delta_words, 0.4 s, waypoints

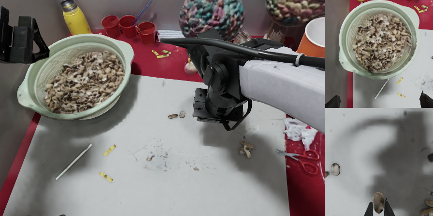R 100 491 240, 1 99 16, 99 1 -15, 12. L -247 255 250, 4 89 46, 100 1 -10, 92. Camera 551, -4 88 48, 100 4 0

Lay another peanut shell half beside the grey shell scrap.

R left 38 down 12 away 41 cw 4 tipright 1 close 4 L right 0 tipaway 0
